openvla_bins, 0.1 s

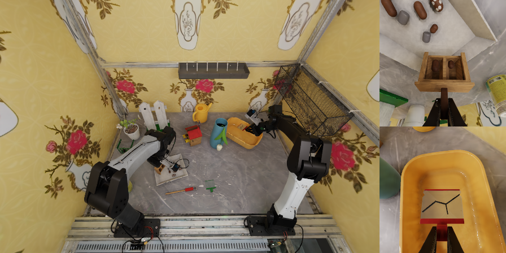R 367 17 884, -46 16 88, 73 -50 47, 12. L -173 187 751, -26 55 79, -47 64 -60, 8. Camera 802, -1 -64 -77

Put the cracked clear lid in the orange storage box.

129 132 132 128 129 129 0 129 129 128 129 127 133 0
